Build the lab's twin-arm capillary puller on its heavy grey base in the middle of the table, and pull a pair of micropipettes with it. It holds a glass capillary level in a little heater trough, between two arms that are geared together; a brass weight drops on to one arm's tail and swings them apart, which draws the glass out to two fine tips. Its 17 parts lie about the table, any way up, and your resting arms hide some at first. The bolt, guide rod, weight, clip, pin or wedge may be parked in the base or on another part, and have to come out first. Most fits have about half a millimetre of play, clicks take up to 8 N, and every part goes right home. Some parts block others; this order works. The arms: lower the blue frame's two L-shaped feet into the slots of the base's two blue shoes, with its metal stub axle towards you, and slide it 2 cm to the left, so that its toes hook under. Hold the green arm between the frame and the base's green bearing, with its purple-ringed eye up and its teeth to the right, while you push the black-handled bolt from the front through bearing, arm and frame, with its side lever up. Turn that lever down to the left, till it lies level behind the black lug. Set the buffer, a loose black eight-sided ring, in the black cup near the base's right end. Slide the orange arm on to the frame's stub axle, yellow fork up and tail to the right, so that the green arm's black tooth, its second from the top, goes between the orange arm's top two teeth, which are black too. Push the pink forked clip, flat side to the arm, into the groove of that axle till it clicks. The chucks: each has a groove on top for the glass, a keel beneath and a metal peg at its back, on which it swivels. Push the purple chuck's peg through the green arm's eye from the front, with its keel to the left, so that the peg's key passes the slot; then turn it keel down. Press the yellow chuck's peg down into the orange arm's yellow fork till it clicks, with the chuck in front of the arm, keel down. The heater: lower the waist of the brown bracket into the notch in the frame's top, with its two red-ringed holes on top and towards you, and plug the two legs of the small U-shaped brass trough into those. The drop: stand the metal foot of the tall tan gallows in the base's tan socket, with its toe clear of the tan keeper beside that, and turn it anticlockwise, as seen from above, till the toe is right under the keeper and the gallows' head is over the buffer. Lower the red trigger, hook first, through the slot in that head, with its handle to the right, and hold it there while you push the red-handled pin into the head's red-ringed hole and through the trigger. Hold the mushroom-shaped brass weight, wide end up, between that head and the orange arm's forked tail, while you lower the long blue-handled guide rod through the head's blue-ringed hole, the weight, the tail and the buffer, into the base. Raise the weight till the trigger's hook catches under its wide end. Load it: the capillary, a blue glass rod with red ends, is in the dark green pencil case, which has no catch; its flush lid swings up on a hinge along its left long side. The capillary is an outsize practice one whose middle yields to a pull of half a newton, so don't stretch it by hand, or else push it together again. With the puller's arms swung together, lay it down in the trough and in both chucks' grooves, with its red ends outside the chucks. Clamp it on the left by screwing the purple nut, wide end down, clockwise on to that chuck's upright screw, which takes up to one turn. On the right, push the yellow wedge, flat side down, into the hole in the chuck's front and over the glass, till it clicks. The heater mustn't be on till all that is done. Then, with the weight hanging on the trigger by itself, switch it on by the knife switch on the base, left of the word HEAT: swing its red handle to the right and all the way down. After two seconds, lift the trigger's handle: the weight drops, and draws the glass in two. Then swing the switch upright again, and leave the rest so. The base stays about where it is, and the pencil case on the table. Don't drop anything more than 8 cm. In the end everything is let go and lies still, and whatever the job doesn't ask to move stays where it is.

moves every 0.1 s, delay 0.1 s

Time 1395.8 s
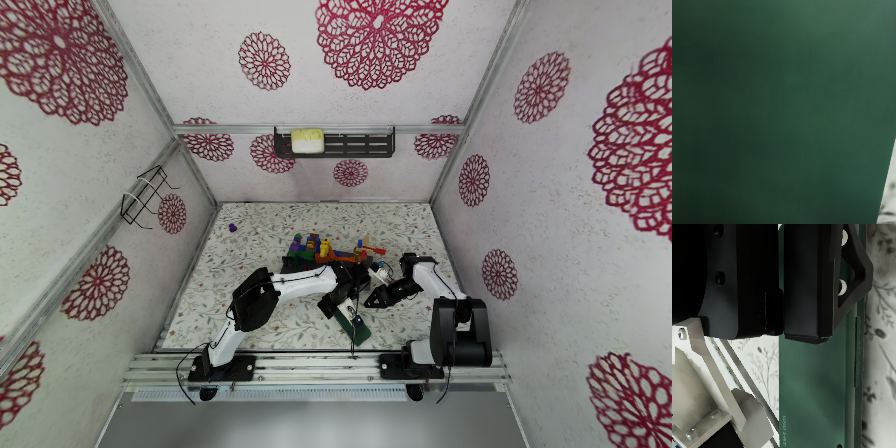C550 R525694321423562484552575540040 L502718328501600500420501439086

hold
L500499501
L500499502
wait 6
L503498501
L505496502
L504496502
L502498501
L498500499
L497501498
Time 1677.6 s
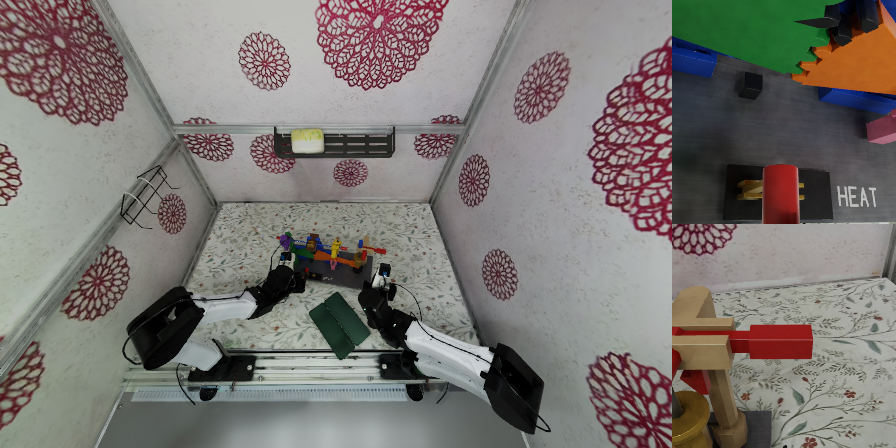C550 R535678347516519597599503483000 L468705354541559570589459482016

R503505499 L502505496499500506515
R503504499 L504504496499501505509
R503504499 L509503495499503503500
R503504499 L507500490498504502500
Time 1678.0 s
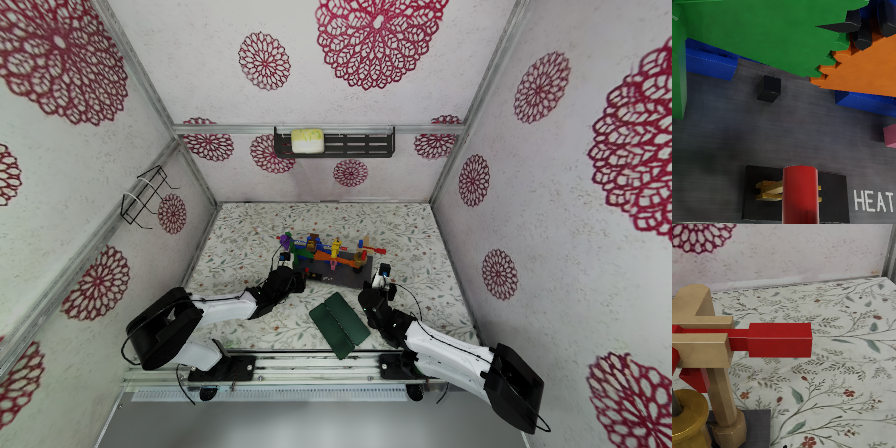C550 R535678347516519597599502483000 L466706354536560572592463485030

R502504499 L504496486498504501500
R502504499 L503493483498504501500
R502504499 L504493479497505500500
R502503499 L504490476496506501500
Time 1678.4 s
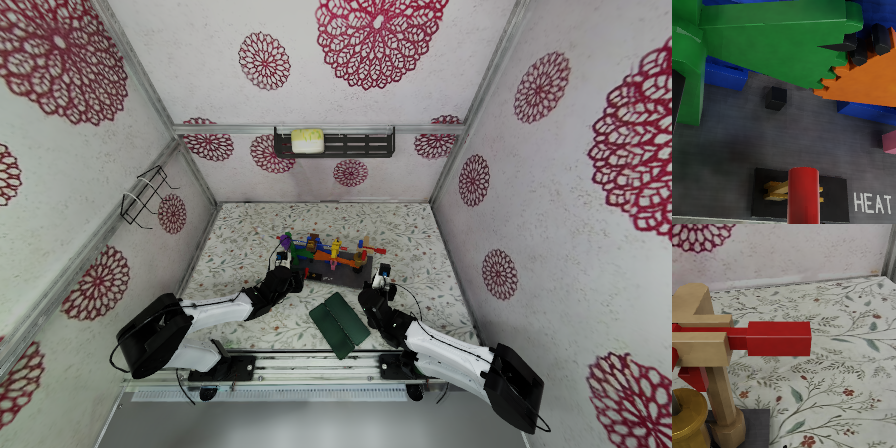C550 R535678347516520597599502483000 L463702354533558574592464487030

R502503499 L503486472495506501500
R502503500 L502481471495506500500
R502503500 L502478471495506500500
R501503500 L503481473494506500500
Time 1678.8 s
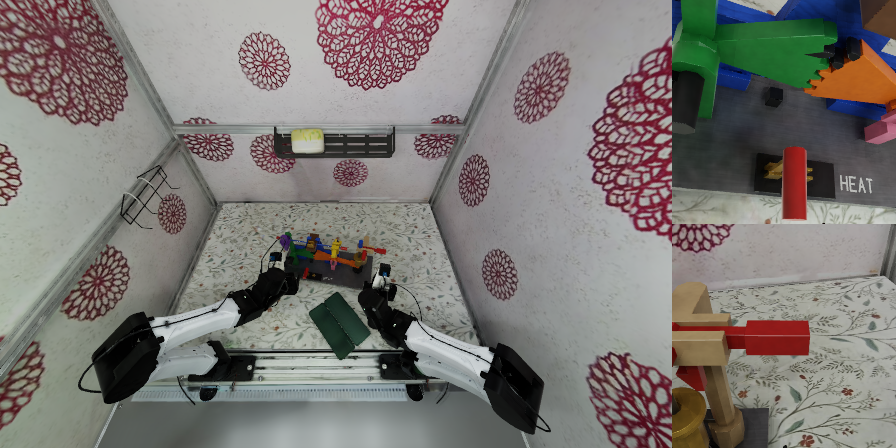C550 R535679347517520597598502483000 L460694348533557575592464486030

R501503500 L505482476494506500500
R501503500 L509491482494506500500
R502503500 L511499487494506500500
R502503500 L513504490495506500500
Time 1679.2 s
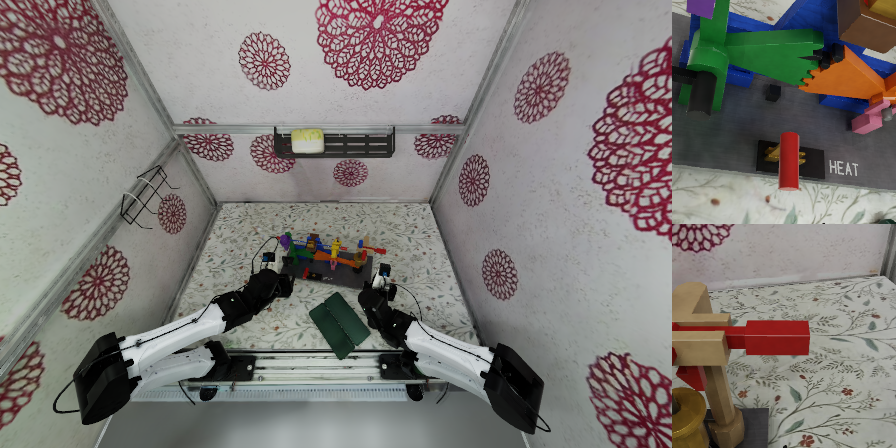C550 R535679347517520597598502483000 L458687344533558574593465486030

R501502500 L515502492496506499500
R501502500 L517500493497506498500
L517499493497506498500
R501502500 L518499494497506497500
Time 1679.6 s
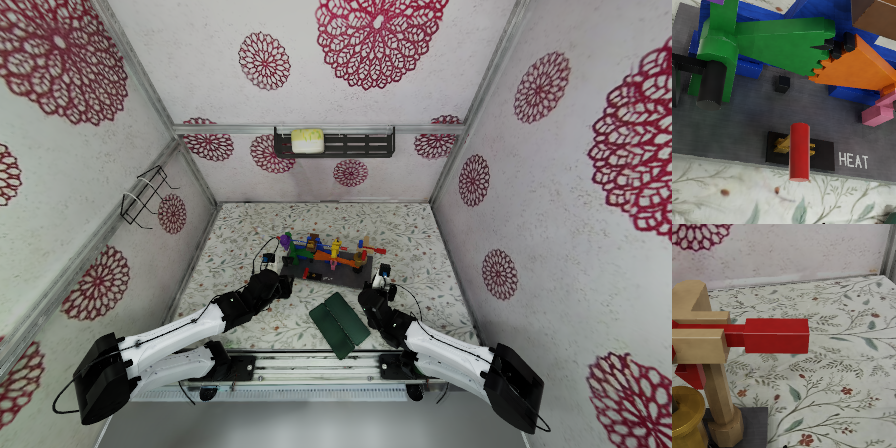C550 R535679347517520597598502483000 L457689343531560573593467487030

L518498494497506497500
R501502500 L518498494497506497500
L518498494497507497500
R501502500 L518497495497507497500
L518497495498507497500
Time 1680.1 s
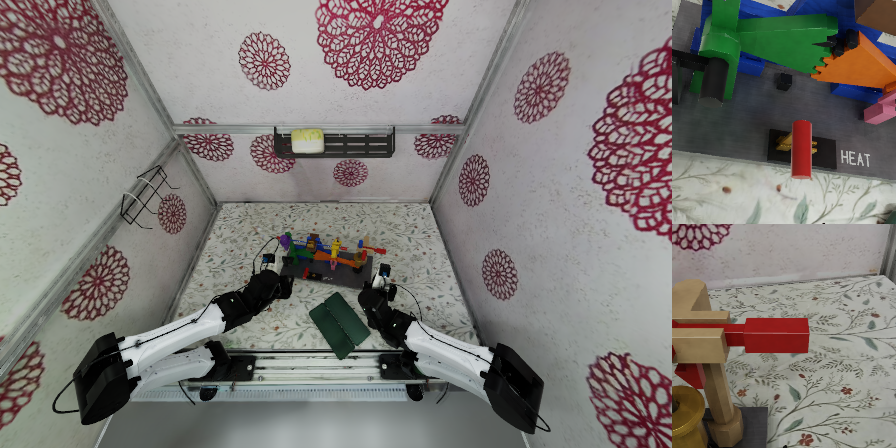C550 R535679347517520597598501483000 L457689343531561573594467488030

L519497494497507497500
L520497494497507496500
L519497494498507496500
L519497494498507496500
L520497494498507497500
L519497494498507497500
L519497495498507497500
L519497495498507497500
L519497495498507496500
L519497495498507496500
L519497495498507496500
L519497494498507496500
L519497494498507496500
L518497495498506497500
L517497496498506497500
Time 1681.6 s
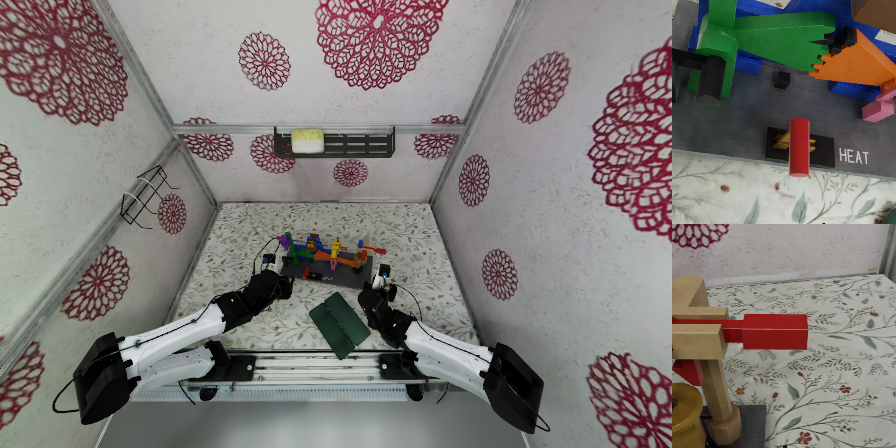C550 R536679347517520596598501483000 L457689342532561573593467487030

L516497496498506497500
L515498496498505497500
L515499496497505497500
L515499496497505497500
R500497498500500500522 L514496495497505497515
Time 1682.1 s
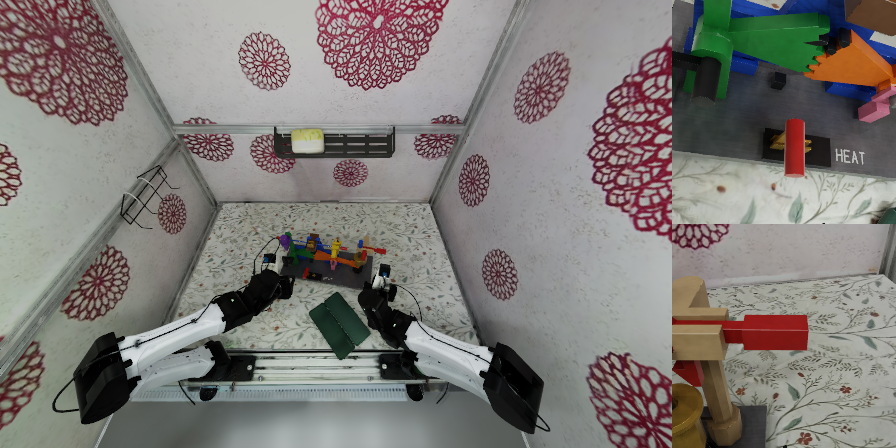C550 R536679347517520597598501483000 L458688342532560573593466487030

R500494497500500500522 L513493493497506497515
R500491495500500499540 L512490492497506497527
R498488494500500500529 L512486491498506497519
R497485494500500500540 L511485490498505497528
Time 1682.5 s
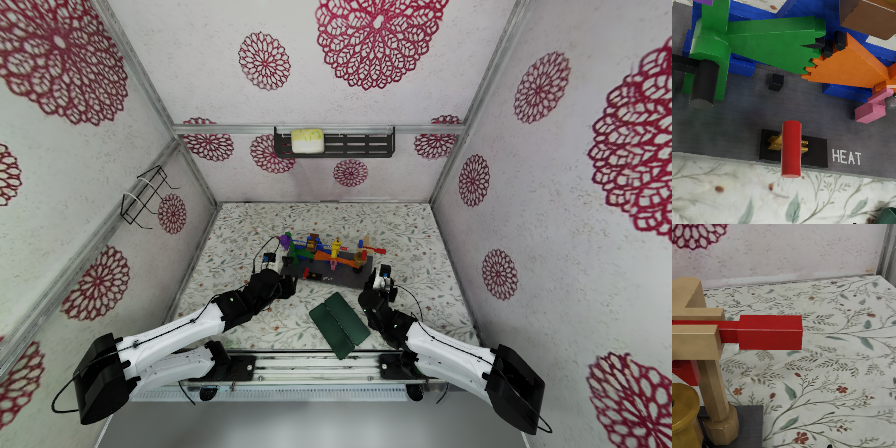C550 R536679346517520596598500482047 L458686342533560573593466487063

R497482495500500501531 L510485490497505498519
R499483495500500500525 L509487490497505498515
R499485494500500500511 L508488490497504499506
R499488495 L508491490497505499500
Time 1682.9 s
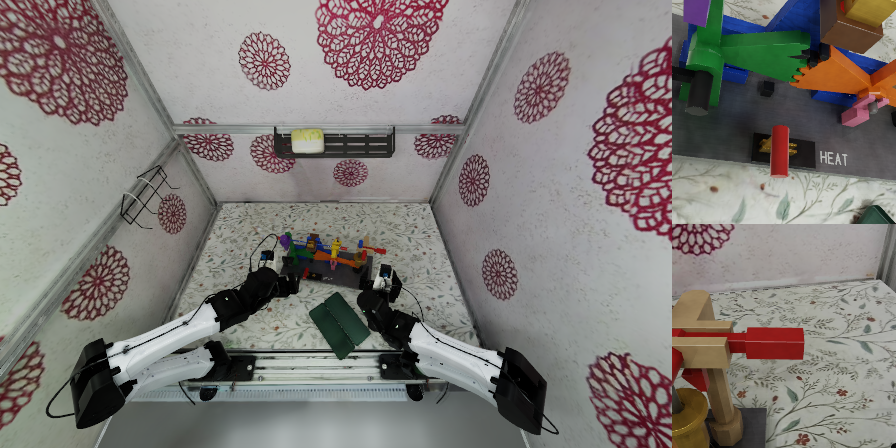C550 R535675345517520597598501483085 L458681341534560573593465486086

R499488496 L509493491497504499500
R499490498 L508496493497504499500
R499491498 L509497494497504498500
R499492499 L510497495498504498500
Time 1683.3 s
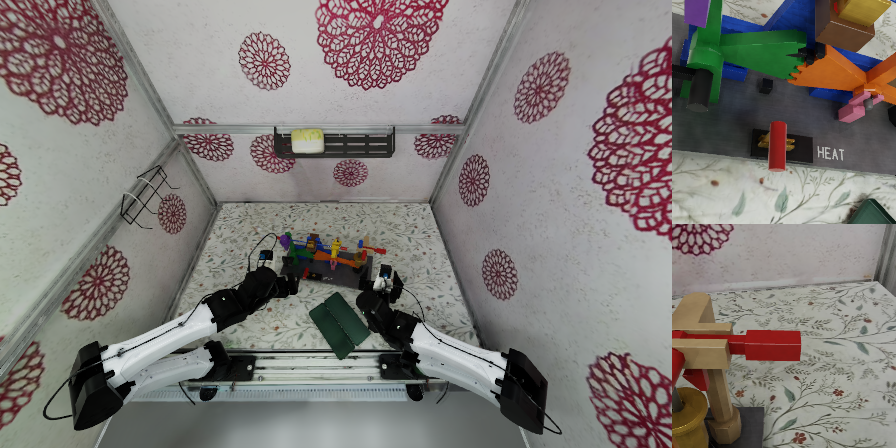C550 R536674344517520596598500482085 L457680340533561572593466486086

R498491499 L511496495498504498500
R498491500 L511496495498504497500
R498491500 L510496496498504497500
R498491500 L510497496499504497500
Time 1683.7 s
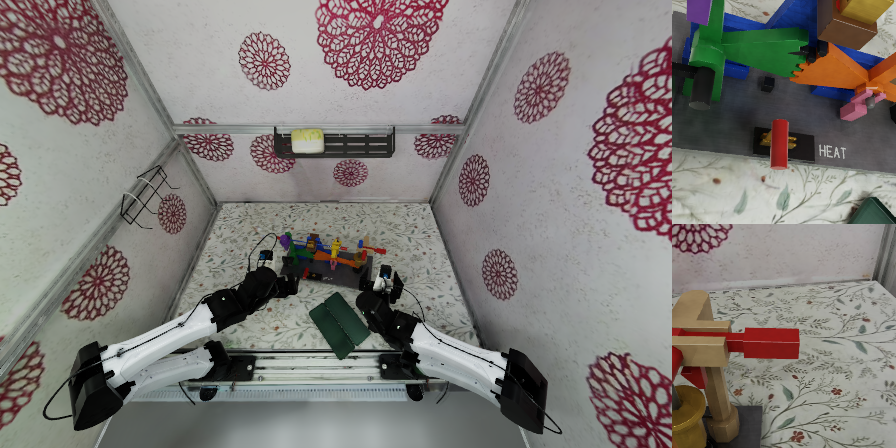C550 R536675344518520596598499482085 L457680340533561572593466486086

R498491500 L511496495499504497500
R498491500 L512497495499505498500
R498492500 L511497496498504498500
R499495499 L511498496498504498500
L511498496498504498500
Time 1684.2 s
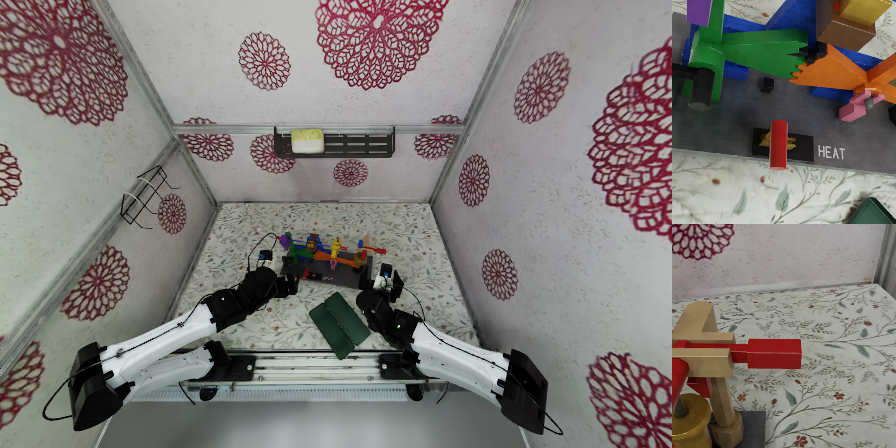C550 R535672344517520597598501482085 L457680340533561572593466486086

L511498496498504498500
L511498496498504498500
L511498496498504498500
L510499496498504498500
